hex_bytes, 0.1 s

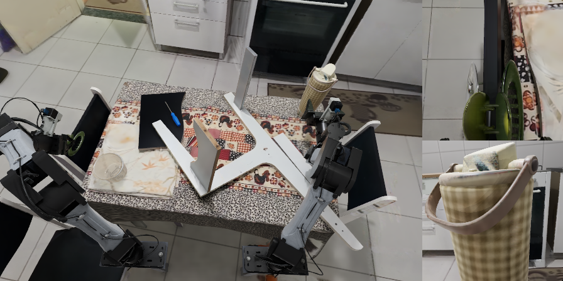R 449 739 620, 10 -12 99, 99 4 -10, 92. L -507 762 448, 13 81 57, 98 -3 -18, 64. Camera 891, 2 86 51, 100 -2 0

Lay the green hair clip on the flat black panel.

7E67FE7E07FE7CE80000080F80081C8008098014D2
